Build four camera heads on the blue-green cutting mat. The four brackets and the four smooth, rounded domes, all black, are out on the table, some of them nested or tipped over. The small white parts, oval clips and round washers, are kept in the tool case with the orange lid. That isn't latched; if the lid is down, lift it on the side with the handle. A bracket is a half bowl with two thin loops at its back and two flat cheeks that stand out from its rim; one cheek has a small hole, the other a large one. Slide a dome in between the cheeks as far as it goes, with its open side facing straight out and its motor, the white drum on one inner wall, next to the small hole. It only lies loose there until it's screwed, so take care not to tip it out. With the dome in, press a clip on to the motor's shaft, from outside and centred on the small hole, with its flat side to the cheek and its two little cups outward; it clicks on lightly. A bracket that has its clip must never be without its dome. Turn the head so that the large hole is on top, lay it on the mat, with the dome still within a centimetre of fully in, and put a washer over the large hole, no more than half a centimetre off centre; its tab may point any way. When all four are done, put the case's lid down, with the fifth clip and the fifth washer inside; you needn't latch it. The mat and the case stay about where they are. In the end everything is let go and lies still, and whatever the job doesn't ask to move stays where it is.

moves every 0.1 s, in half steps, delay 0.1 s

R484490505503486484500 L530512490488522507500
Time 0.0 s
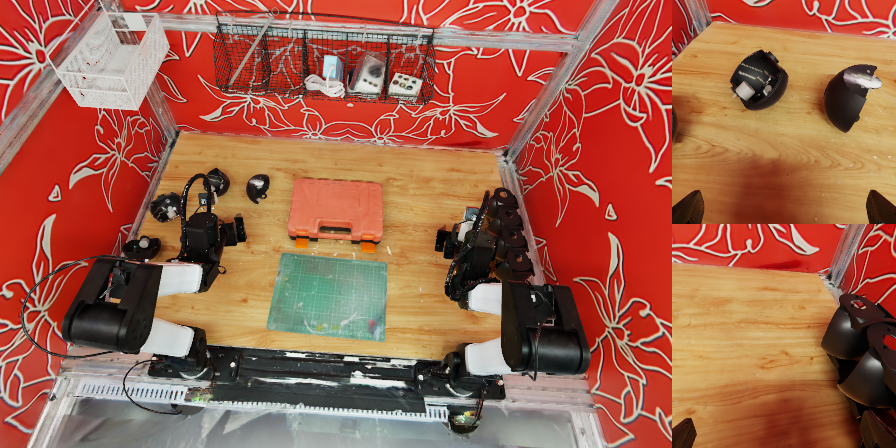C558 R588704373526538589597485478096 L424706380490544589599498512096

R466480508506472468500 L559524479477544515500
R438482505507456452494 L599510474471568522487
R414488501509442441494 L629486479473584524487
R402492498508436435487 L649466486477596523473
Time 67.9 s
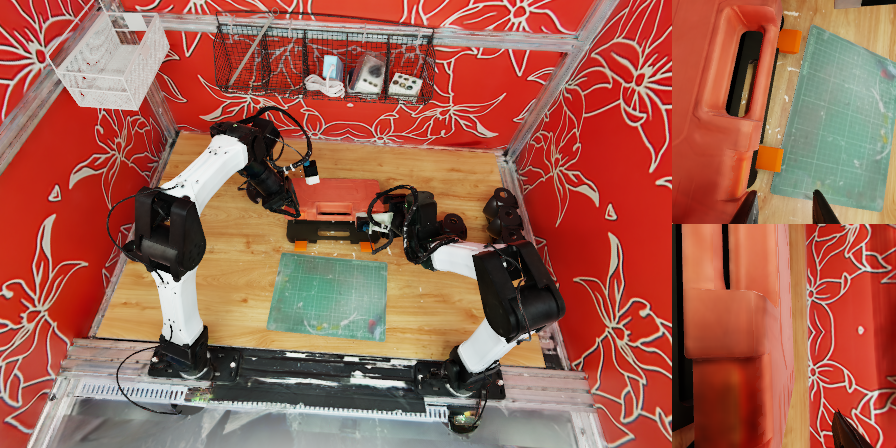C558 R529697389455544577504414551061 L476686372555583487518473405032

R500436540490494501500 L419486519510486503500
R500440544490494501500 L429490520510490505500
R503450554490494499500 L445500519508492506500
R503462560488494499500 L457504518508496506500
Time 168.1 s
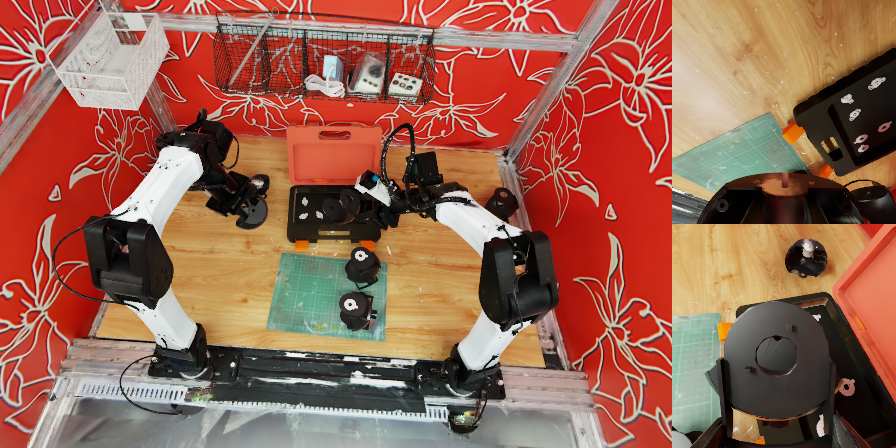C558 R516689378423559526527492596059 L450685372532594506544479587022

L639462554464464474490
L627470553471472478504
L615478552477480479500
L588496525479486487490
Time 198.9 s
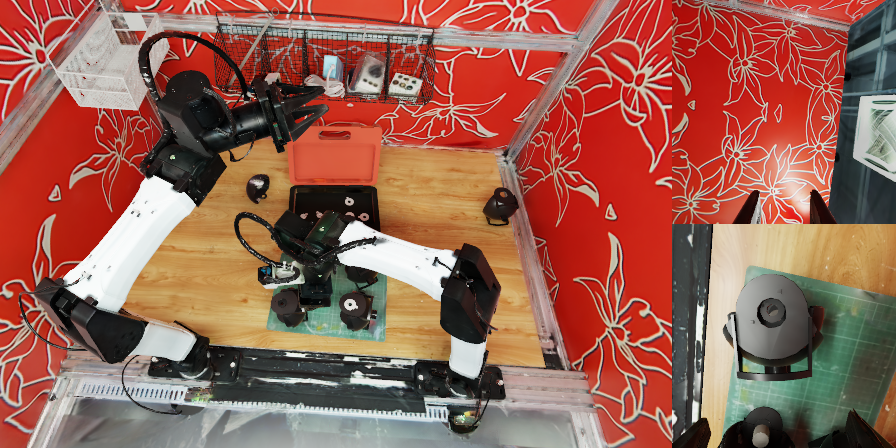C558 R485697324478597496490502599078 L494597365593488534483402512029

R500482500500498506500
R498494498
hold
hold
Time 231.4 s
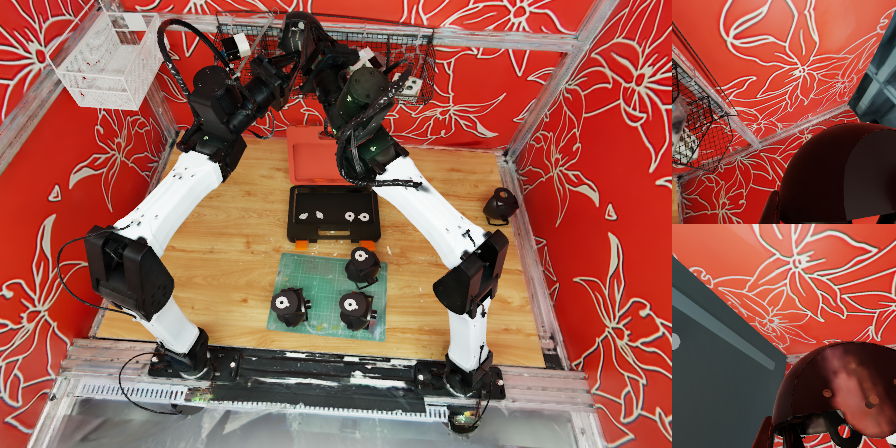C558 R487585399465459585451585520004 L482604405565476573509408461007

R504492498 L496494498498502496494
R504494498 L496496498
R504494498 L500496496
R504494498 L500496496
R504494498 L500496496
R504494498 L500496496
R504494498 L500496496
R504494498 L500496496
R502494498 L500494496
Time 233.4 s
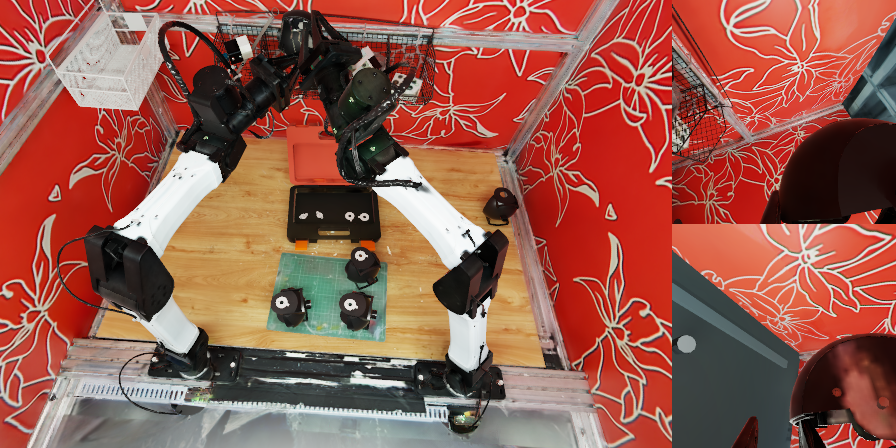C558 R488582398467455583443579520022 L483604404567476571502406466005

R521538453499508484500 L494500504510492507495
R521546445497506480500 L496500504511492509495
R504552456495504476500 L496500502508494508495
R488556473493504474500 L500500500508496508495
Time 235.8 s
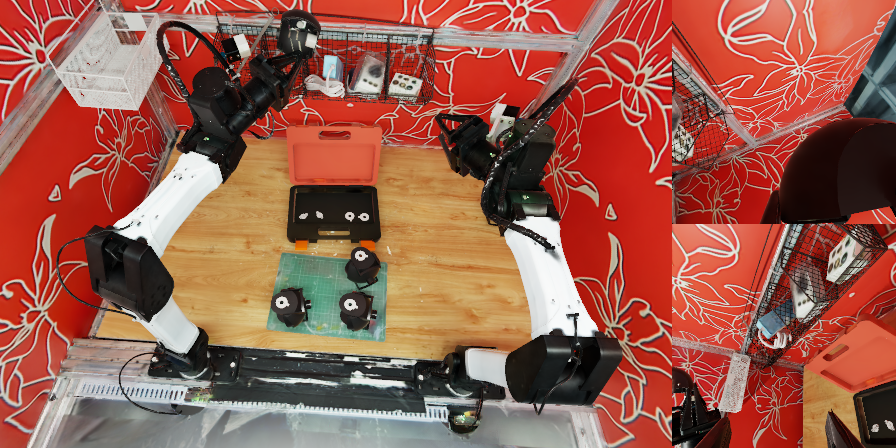C558 R554630386450515585539592506058 L482603404565475572507408462005

R601668482471478417514
R603662480471476419505
R605654476472476421505
R607650476472476423500
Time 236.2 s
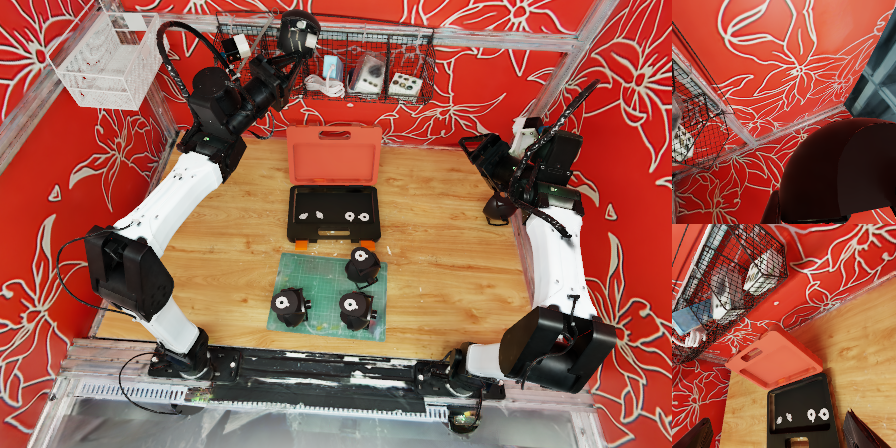C558 R575647387461539583568573498076 L482603404565475572506408462005

R607648474470476426500
R611646474470476426500
R613642474470478426500
R613638474468478426500
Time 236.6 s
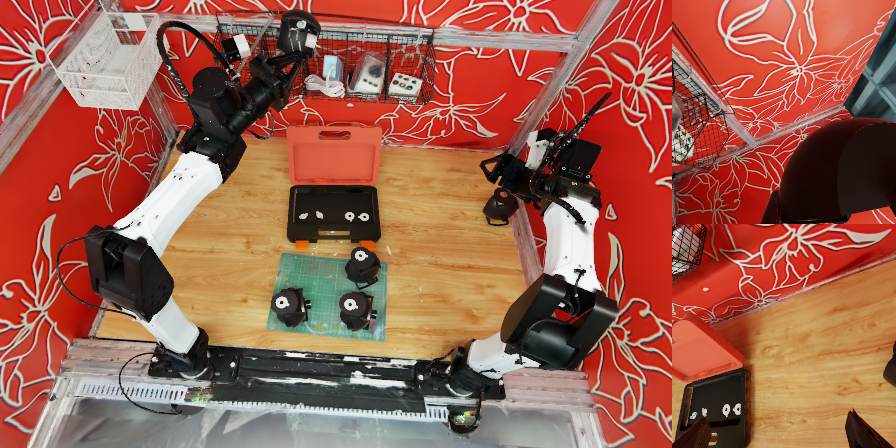C558 R596663387477556579588547493078 L482603404565475572506408462005

R609636474468478432500
R607636474466480436500
R591630477469482448500
R573626478470482460500
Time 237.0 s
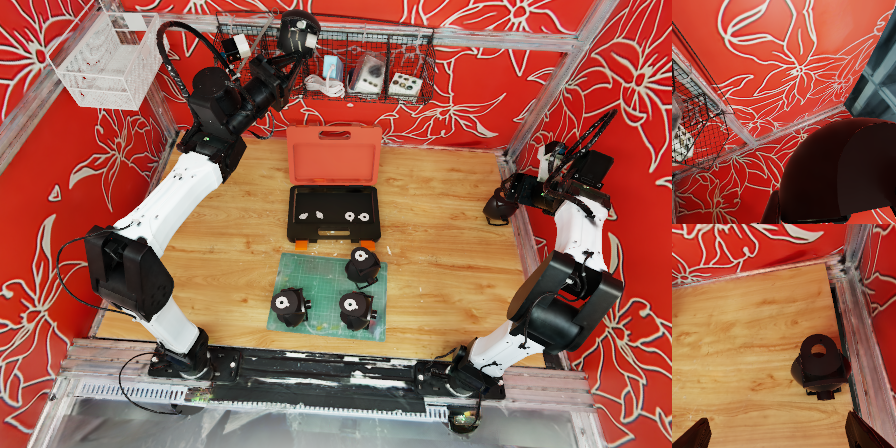C558 R616677386496567574598517490078 L482603404565475572506408462005

R537620482472482474500
R513612489473482485500
R491596488476482493500
R483584489478482497500
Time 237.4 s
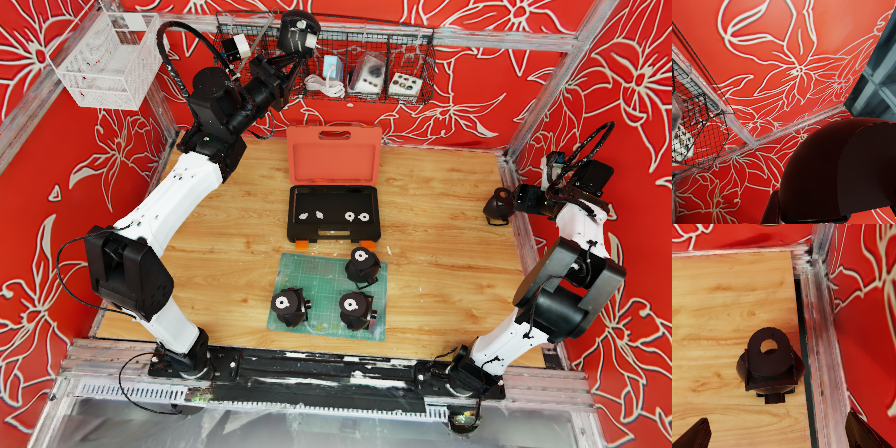C558 R626687387506571571599503489078 L482603404565475572506408462005

R477574483478482499500
R473572479478480501500
R469572478476480503500
R467570476476482503500
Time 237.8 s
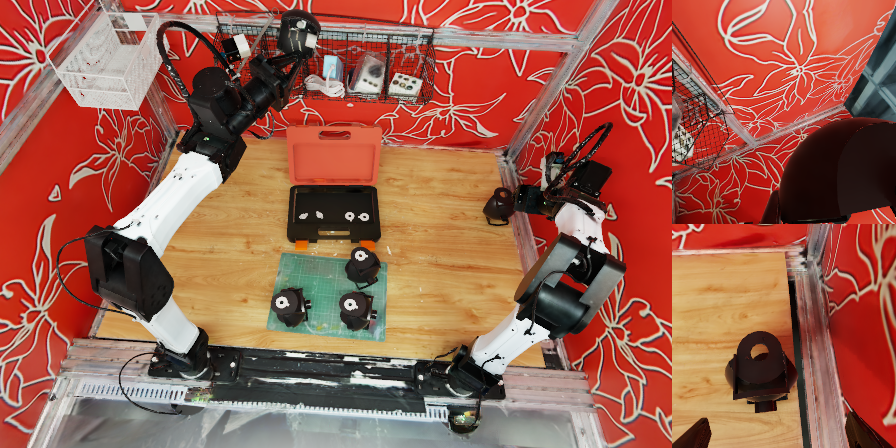C558 R628688388508570571599500488078 L482603404565475572506408462005

R466568474476482503500
R466568474476482503500
R466568474476482505500
R468562474478484505500
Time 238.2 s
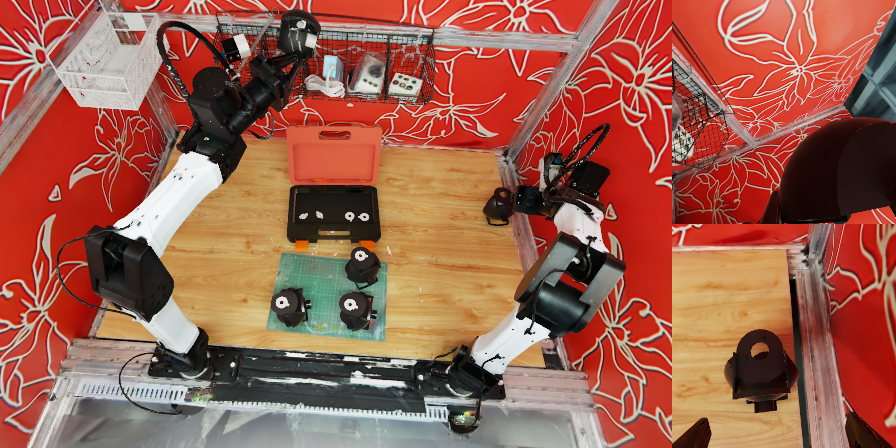C558 R627690388507571570599500490078 L482603404565475572506408462005

R475546477482486503500
R481524483488490503500
R490508493494492500500
R494502496
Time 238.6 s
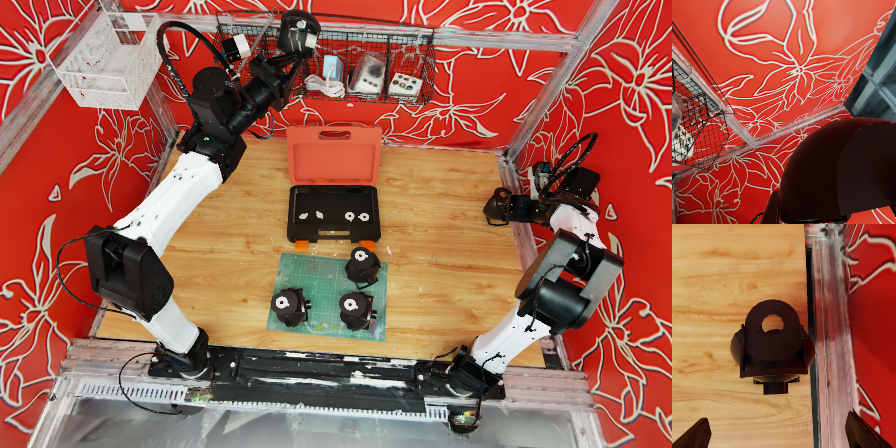C558 R624697385503577564600501495078 L482603404565475572506408462005

hold
R500494502
R500494504
R502494504
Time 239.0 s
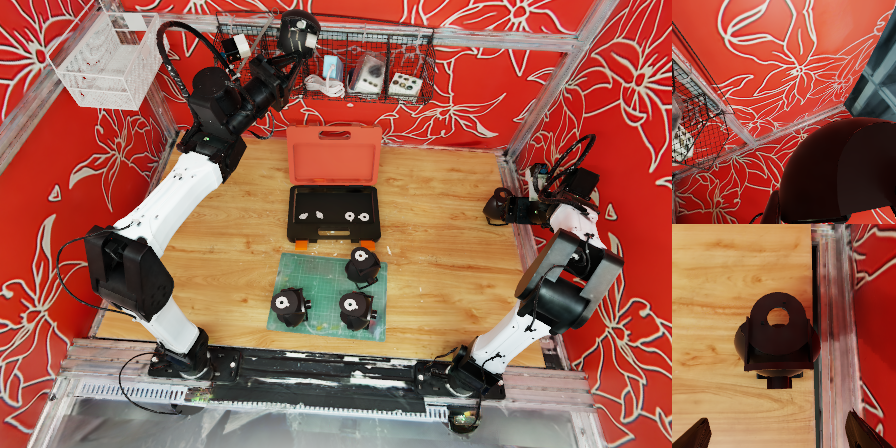C558 R623698385501578563600501497078 L482603404565475572506408462005

R502494504
R502494504
R504494504
R504494504
R504494504
R502496504
hold
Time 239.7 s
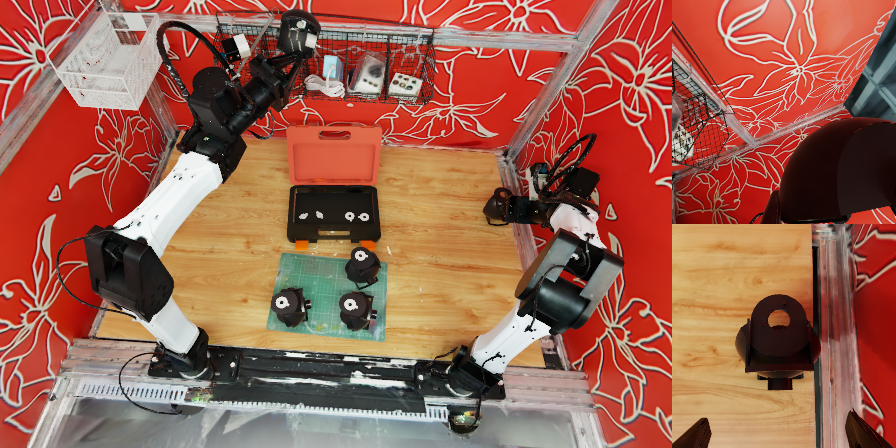C558 R623697385501577563600501497078 L482603404565475572506408462005

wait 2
R505504512504502500500 L515524473505516520495
R507510522504502498500 L527550444510532539495
R506526534 L523588413513546559495
R502536540 L512626397512552571495
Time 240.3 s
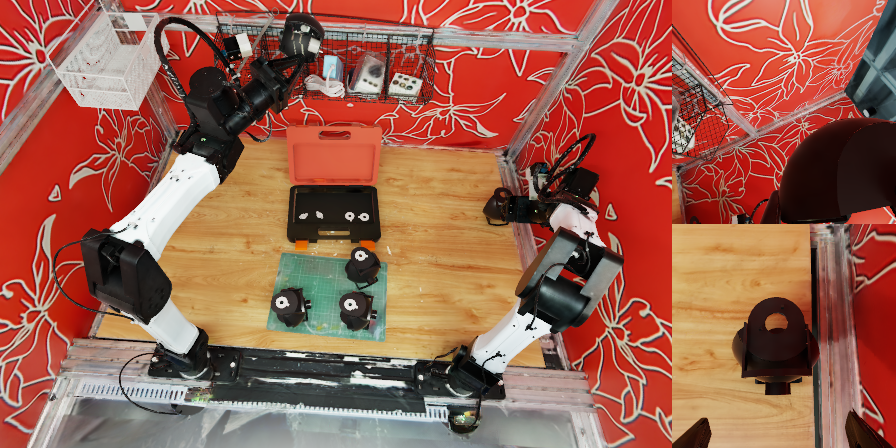C558 R624698386501577564600501497078 L484604400572478566511410457005

R502538540 L504652392508554576495
R506534536 L504664390506556578495
R510524532502502496500 L504664390506556576495
R512520527 L500662388504556574495
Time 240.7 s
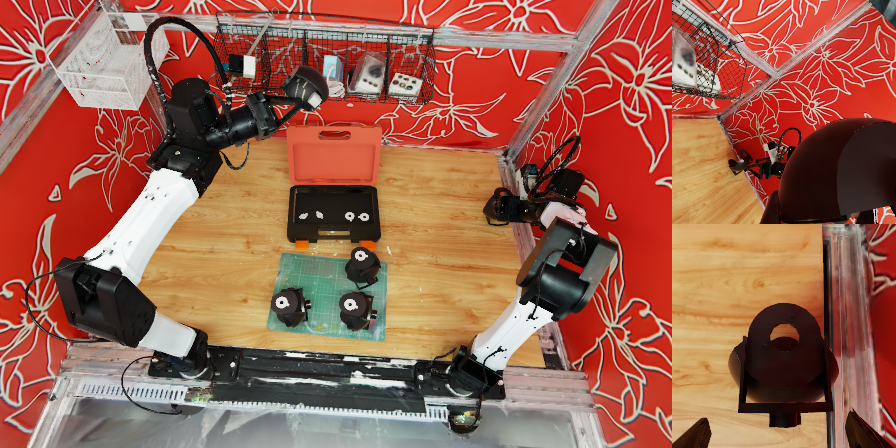C558 R623706392499577563600503499078 L483617383588500547529422445005

R509514522 L494658388502554574495
R507514514 L490650388500554572495
R506508508 L487636385502554572495
R506504506 L487634381500556574495
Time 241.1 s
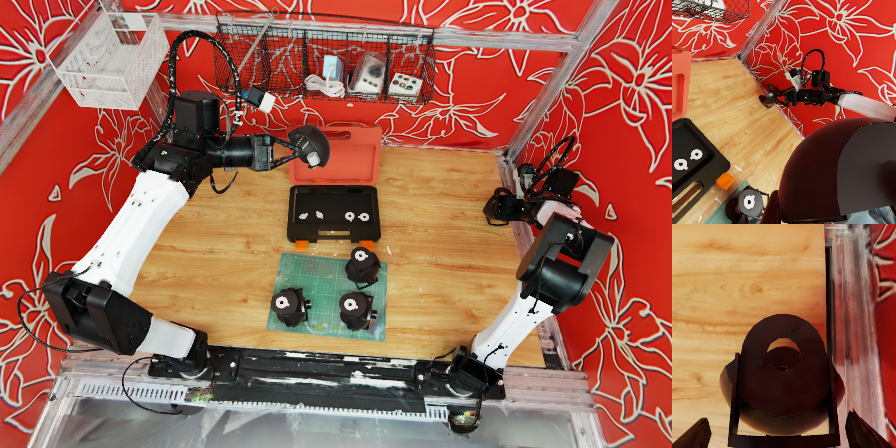C558 R623709395499577564600502499078 L482634369591530527541438433005

R506502502 L489646378494556576495
R506502502 L487654381491556581495
R506502500 L485650381490552579495
R506504500 L485638381492552577495
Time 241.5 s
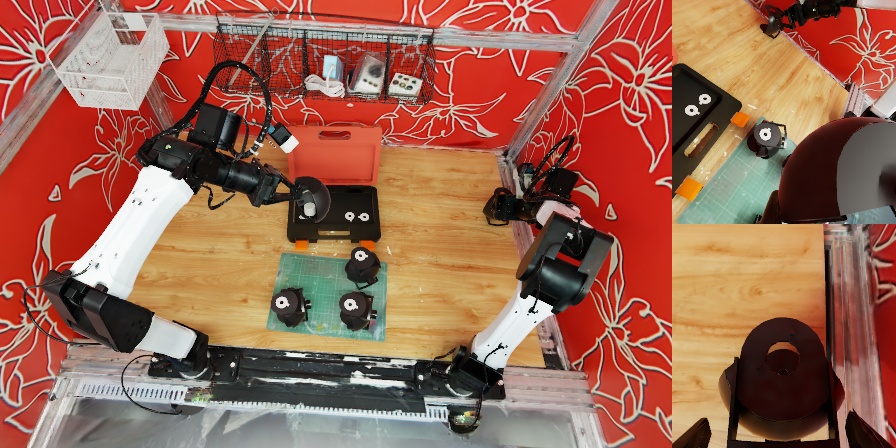C558 R623708395499576564600502499078 L482648352580559508540457419005

R506504500498504498470 L492620388492546565495
R504504500498502500470 L498612398489542557495
R500504496496502500484 L502596426486528543495
R498506494496500502491 L507578452486518531495
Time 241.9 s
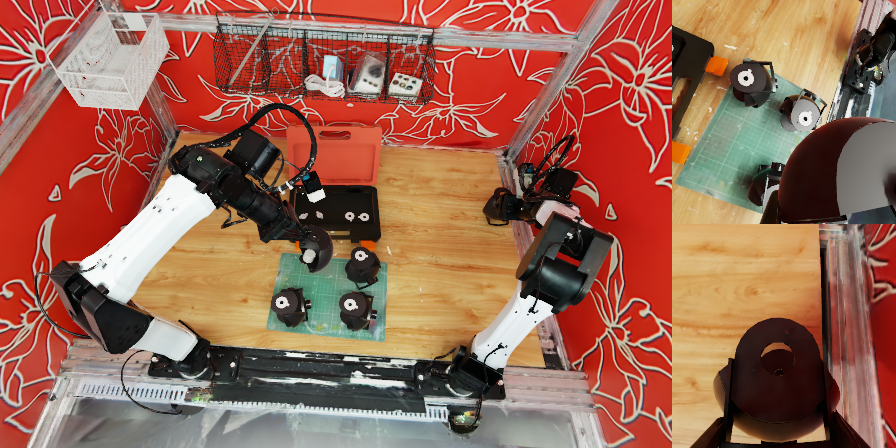C558 R624709395501577564600501498059 L485660338563578494530469410005

R495496490494500502491 L509564475485508523495
R495486488494500502491 L509558485483506519495
R491462490494498504490 L507552488483502515495
R490440495498494504490 L503544488483502513495
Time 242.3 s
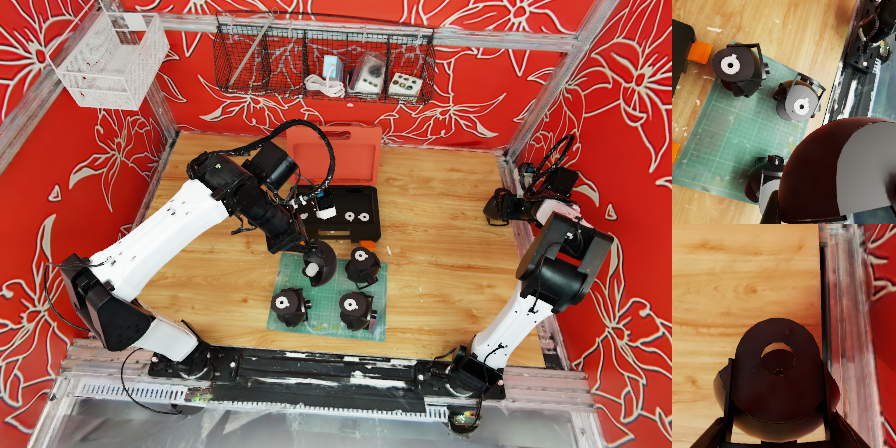C558 R624708395501578563600501497059 L487665334555583490525472407005

R474420493506482504490 L499538486485500511495
R455412488510470505490 L497538484485500511495
R416420459515454509490 L497538484483500511495
R388422438519440513490 L495538484483500511495
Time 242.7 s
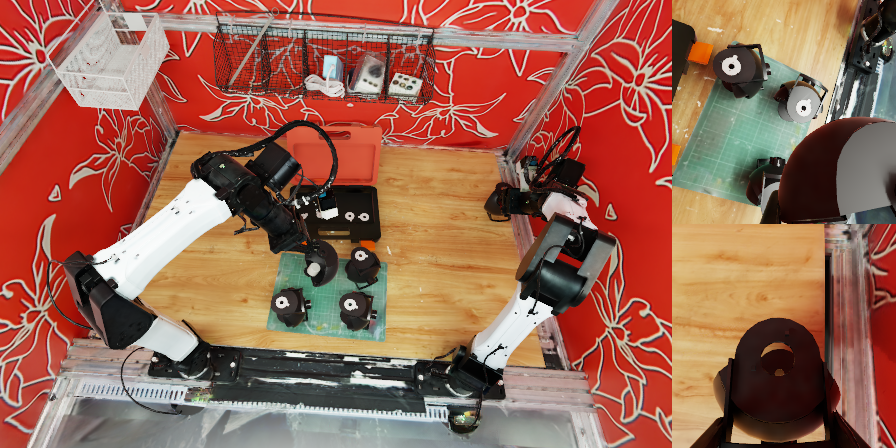C558 R621701395496578563600503503059 L488666334555583490525473407005

R363432416521430517490 L495536482483500511495
R350448402519424521490 L495532484485500511495
R346458396517422523490 L495520486488500507495
R346460394517422523490 L495510488492500504495
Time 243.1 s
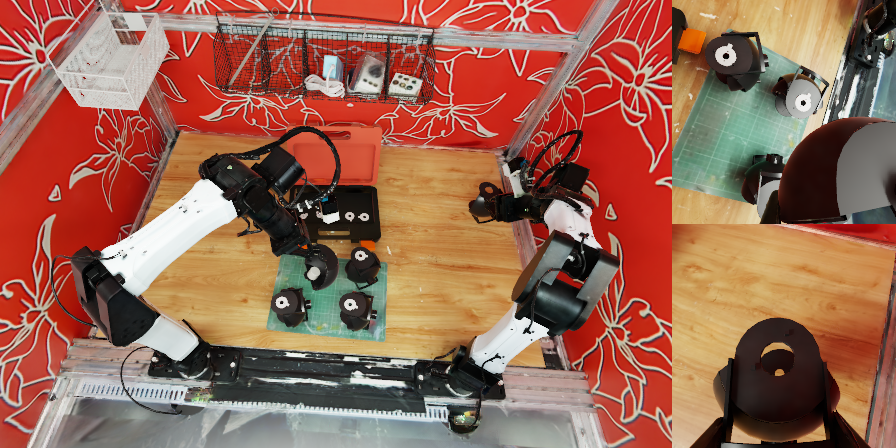C558 R604692385473571564595508532059 L488670333551585486526469409005

R344458395519422523490 L496502492
R340456393521422525490 L498500494
R340454391522422527490 L500498496
R343454389520424529490
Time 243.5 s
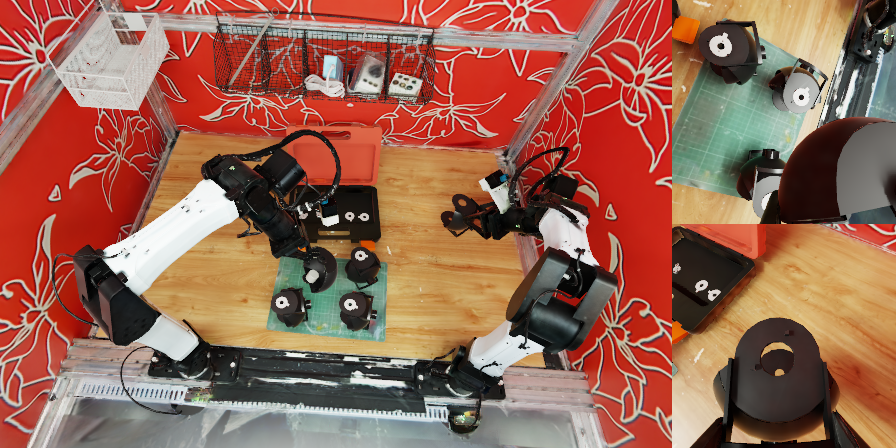C558 R584688372446564555577511563059 L487671332550585484527468409005

R348452390520426531490
R347452388518428533490
R349450388518430533490
R353448388516432533490
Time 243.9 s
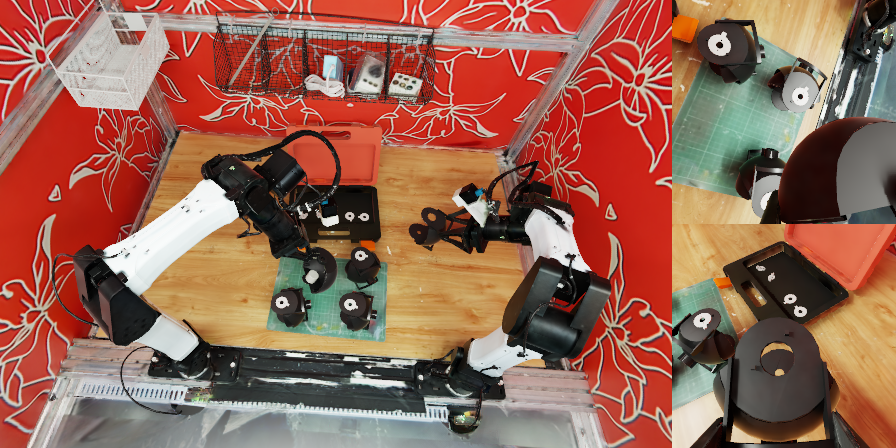C558 R563684360424555535547510587059 L487671332550585484527467409005

R360448390514436533490
R364448391510438533490
R376452395506444532490
R386452402504448530490
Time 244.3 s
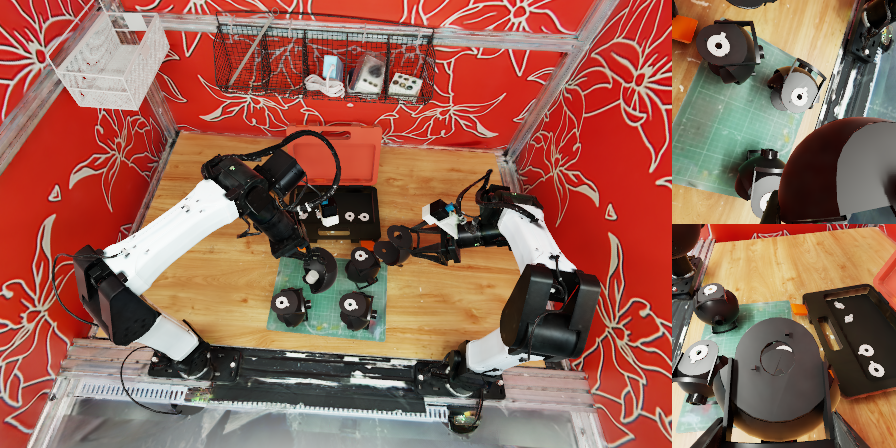C558 R541680347411546508512505599059 L487671332550585484527467410005

R407456413502458528490
R422460422499464524490
R444464437497474522490
R457466446495480518490
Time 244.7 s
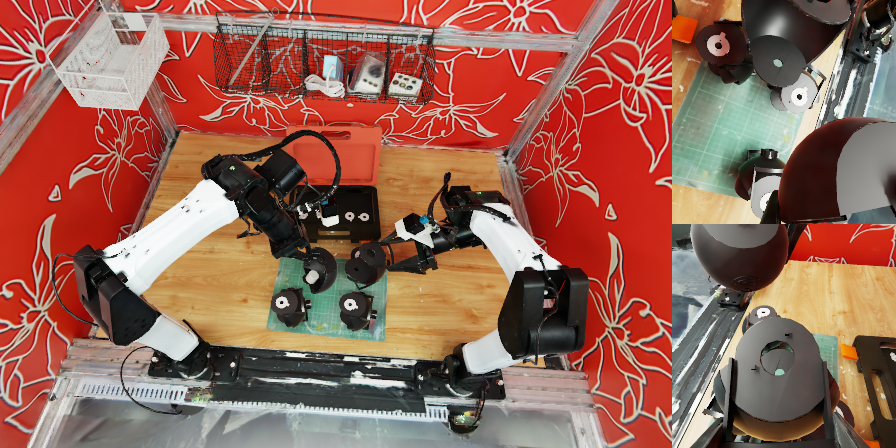C558 R525677336409540486486501599059 L487671332550585484527467410005

R476470459495490516490
R484472467493494514490
R493472474493498512490
R495474476493500512490
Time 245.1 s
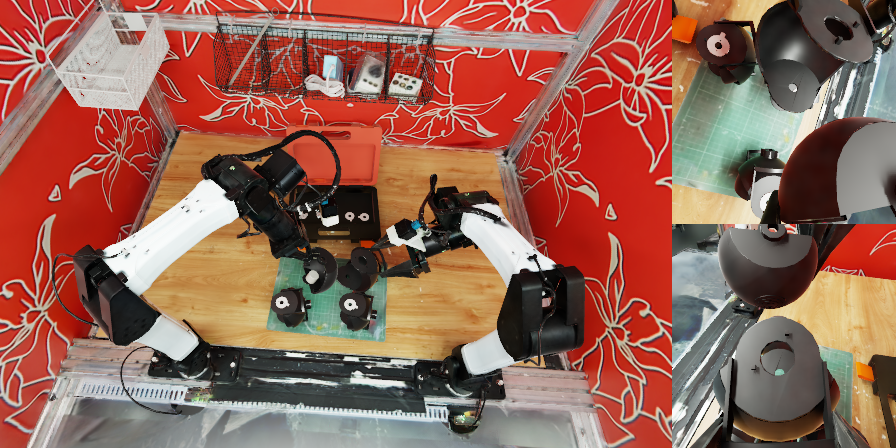C558 R521676333410538480478499598059 L487671332550585484527467410005

R497474478491500513490
R497474478491500513490
R497474478491500513490
R497478480493502510490
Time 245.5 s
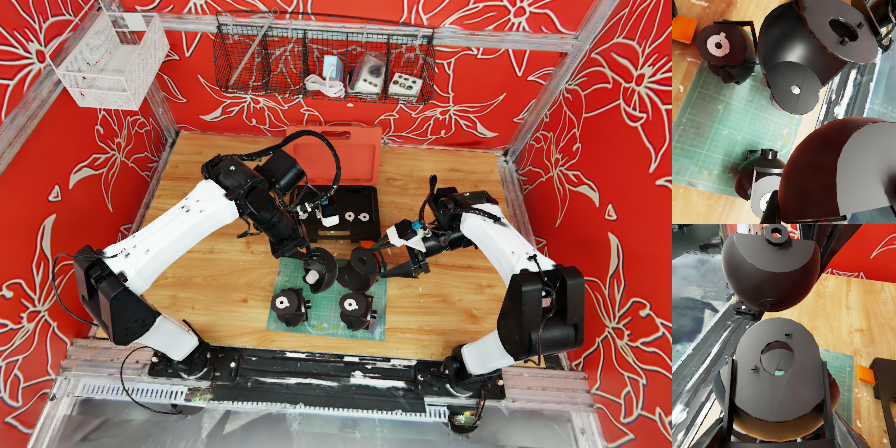C558 R521675332409537480478499598059 L487671332550585484527467410005

R499484484494502506490
R499490488494502504490
R500500494494500500490
R500506498
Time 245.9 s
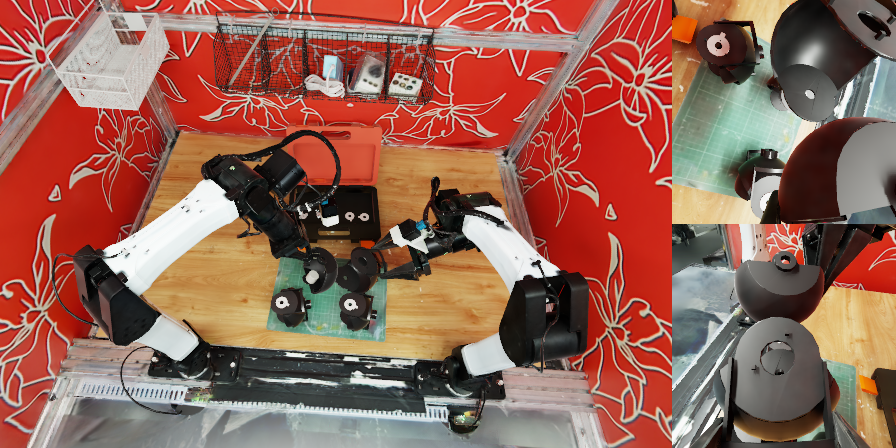C558 R521672330407532480478500598059 L487671332550585484527467410005

R500506500
R500506502
R500506502
R500506502
R500506502
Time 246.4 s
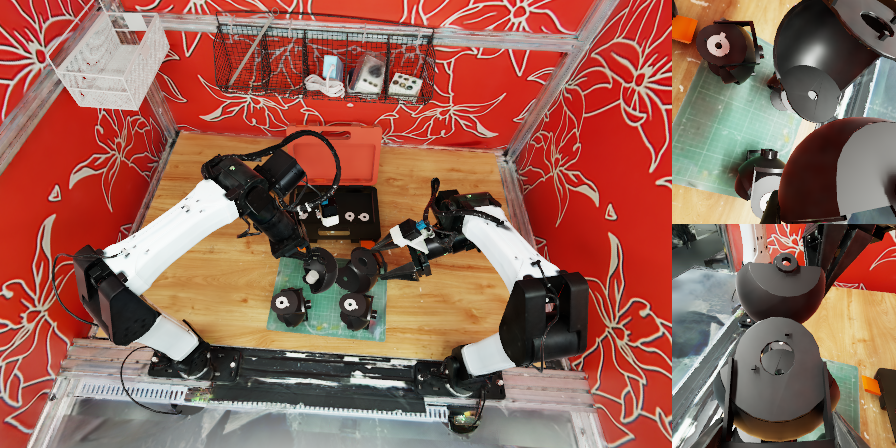C558 R521672330407532479478501598059 L487671332550585484527467410005

R500506502
R500504502
hold
hold
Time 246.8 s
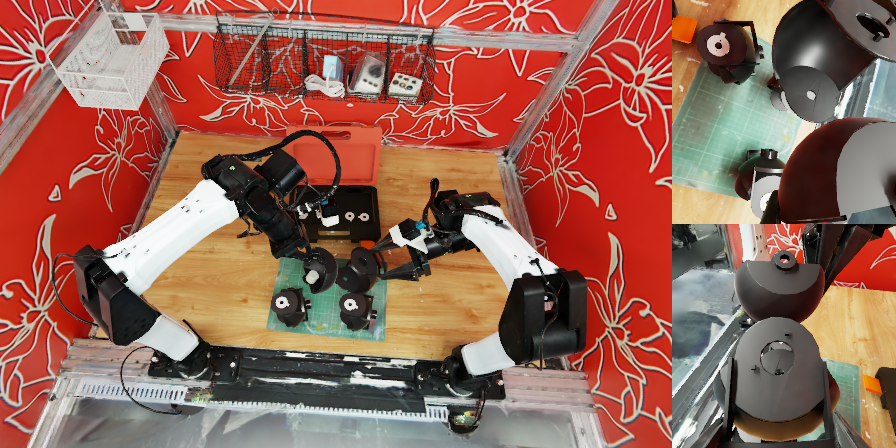C558 R521672330408532479478502598059 L487671332550585484527467409005

hold
L508500506508506498495
L515500511514512495495
L525504515518516493495
L529506516522518493495
L535514518518514495495
L537520518514510497495
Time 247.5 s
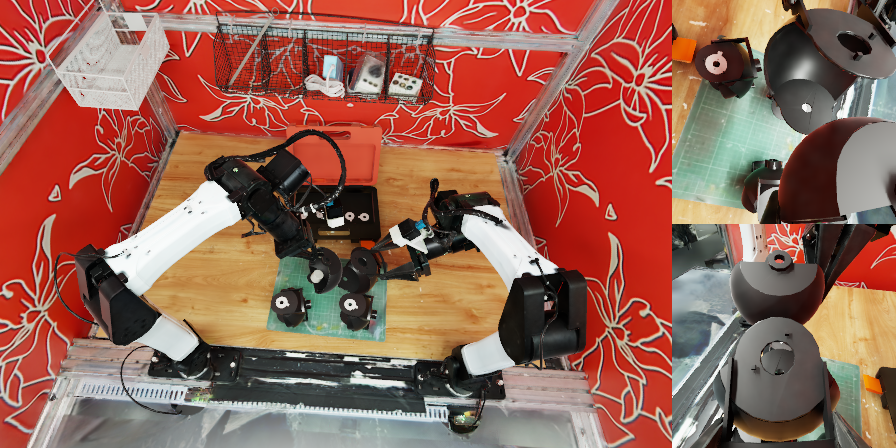C558 R521672330408532479478502598059 L491670332553584485519472406005

L539526522510506501495
L541528524508502502495
L543526524506500502495
L545522523506498502495
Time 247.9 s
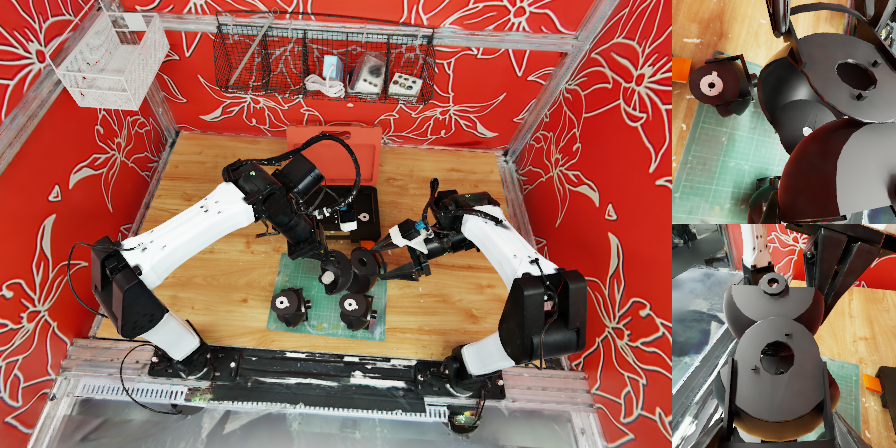C558 R521673330408532479478502598059 L497673333553584485514474405005

L543520524506496502495
L541520524506496502495
L535520522506496502495
L531518522506496502495
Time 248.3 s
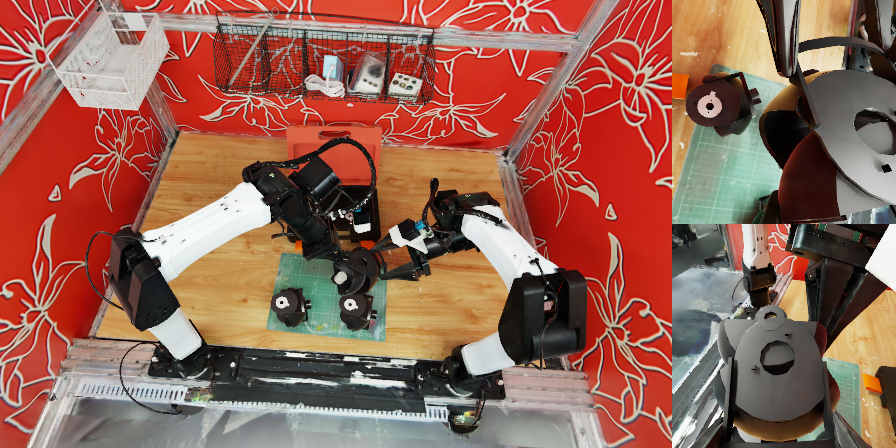C558 R521673330408532479478502598059 L504676334552584484513474404005

L527516521506496502495
L525516519504496502495
L517514517504496502495
L513510515504496502495
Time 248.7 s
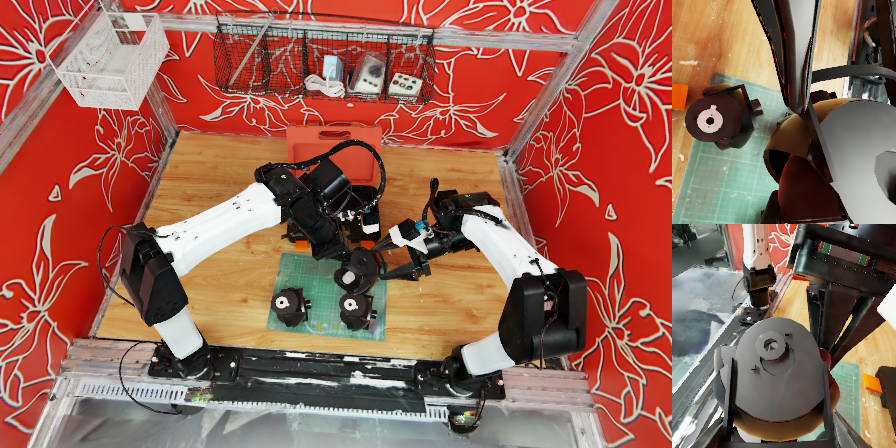C558 R521673330408532479478502598059 L508678335552584485513474404005

L507508514504496502495
L505506514504496502495
L505506514
L505506514
L503506512
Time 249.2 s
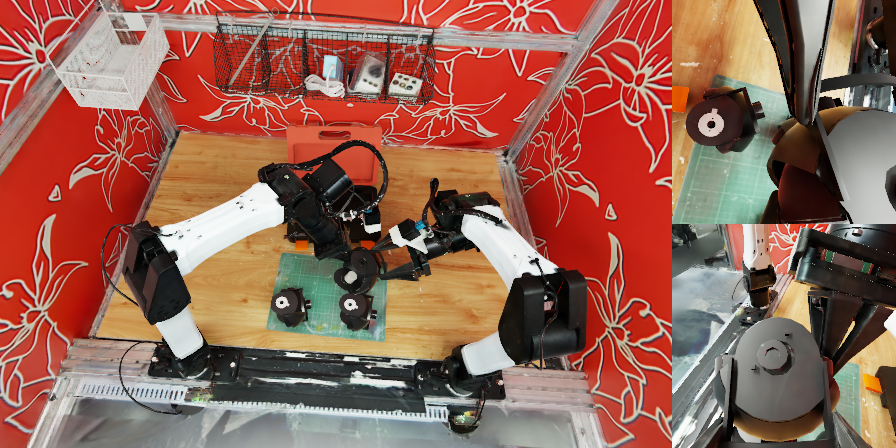C558 R521673330408532479478502598059 L509679336552584485514474404005

L500504508
L498502504
hold
hold
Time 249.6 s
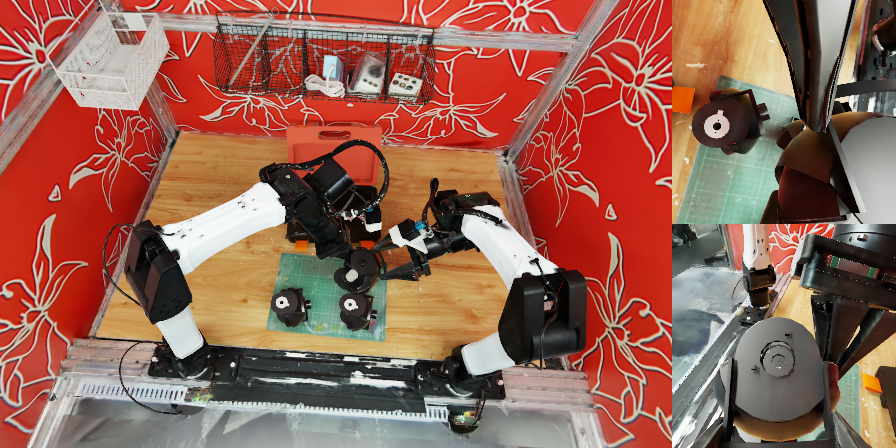C558 R521673330408532479478502598059 L509679337552584487515476404005

hold
L498502498
L494500496500502504517
L488498493498504504517
L475484491496504504514
L463470490496506506500
L450452495496504504500
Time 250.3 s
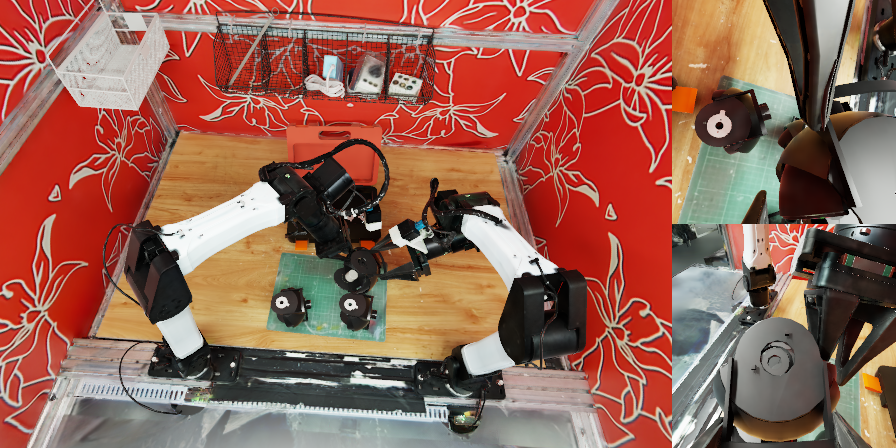C558 R521673330408533479478502598059 L509678337552585487515476404021

L440436499498502500500
L446446495
L455456486498502500500
L471472478
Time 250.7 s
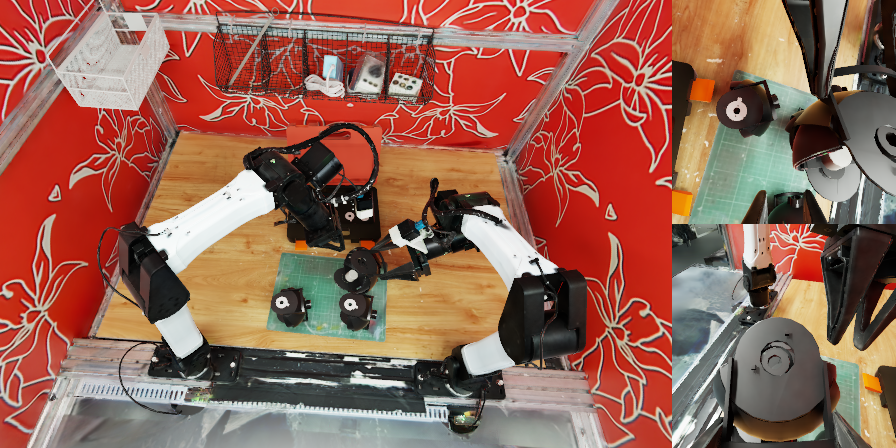C558 R521673330408533479478502598059 L503671340552585489517478404021

L479484479496504500500
R500494500498502502490 L485488485496500500500
R498492500496502504490 L488488493496494500500
R496476500493508512490 L487496513496474502500
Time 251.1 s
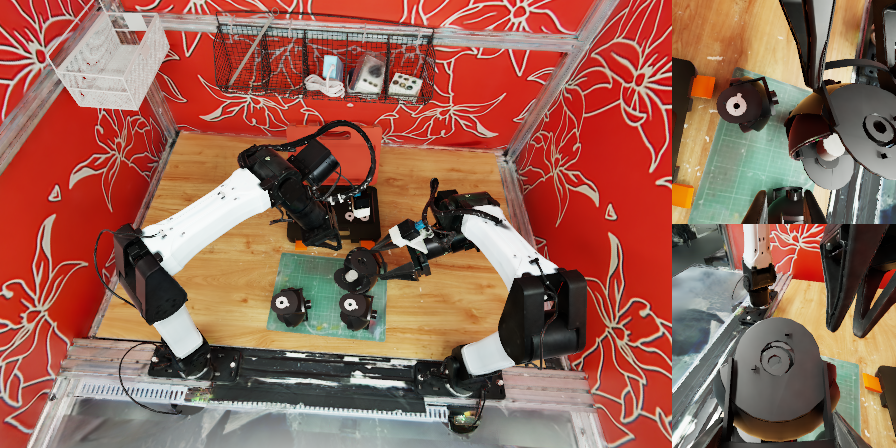C558 R521673330408533479478502598059 L502670340551585489517478404021

R496460500489512521490 L484504533496454504500
R502436498486520531490 L477524559494430508500
R508418494488526539490 L466544578493414510500
R512414493488528539490 L463556590491402513500
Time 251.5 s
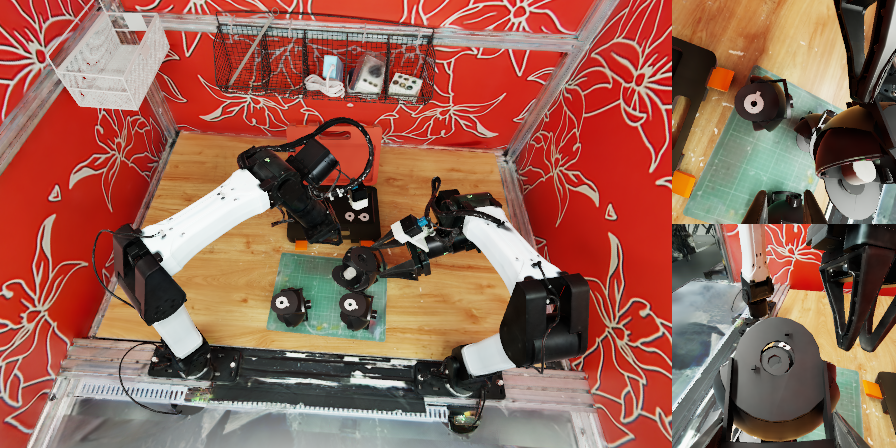C558 R520668330405526482482505598059 L502672345550586498537477410021

R510418495488526537490 L463558594493396514500
R508432498496520530490 L465560596493394514500
R508444498501516526490 L465570596491392517500
R505456512505512522490 L459584596487390519500
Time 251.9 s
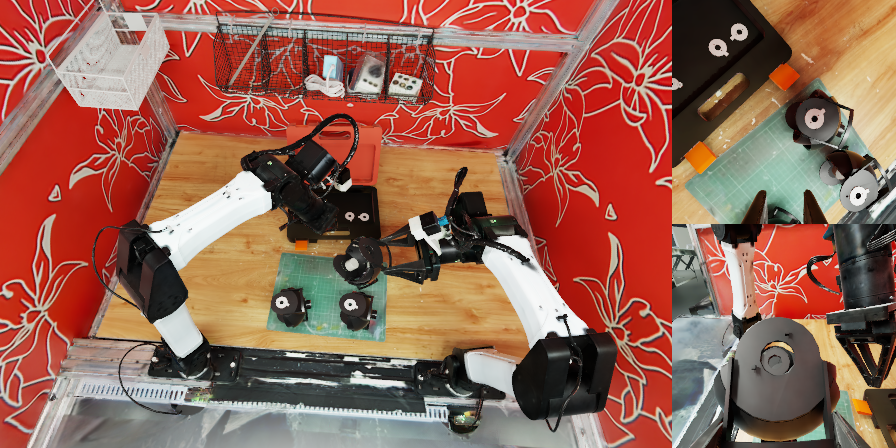C558 R522658327401513494495506600059 L498679358541589518575478438021

R503466524505510518490 L455584593487390519500
R502466532505510516490 L455574591489390519500
R504464532507510514490 L457560593493390518500
R505458520511510513490 L455556589495392520505
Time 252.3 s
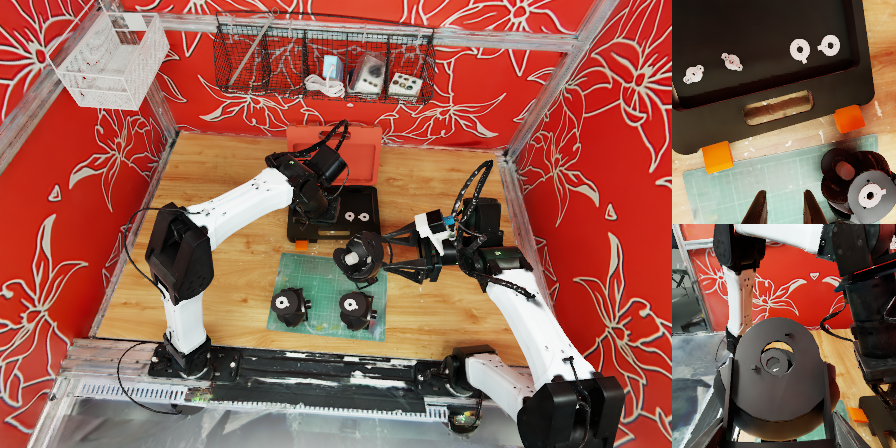C558 R522656329400506500500509600059 L495693372520594527597483485021

R507452512515510513490 L448562577491392523505
R508454502517510513490 L446566569487400525500
R508454496519510511490 L445564563485406525500
R507456490519508511490 L453558561489422523500
